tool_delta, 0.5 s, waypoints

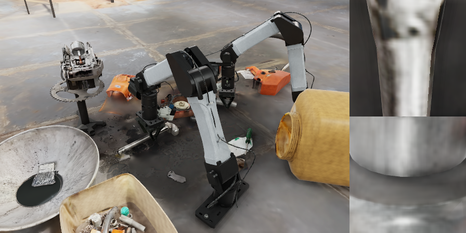R 248 658 1031, 9 99 -9, 28 6 96, 30. L -93 655 806, -3 100 0, 60 2 -80, 55. Camera 681, 0 58 82, 100 -1 0

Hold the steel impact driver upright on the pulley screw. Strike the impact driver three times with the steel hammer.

R520515501494508508532 L502511483495502497501
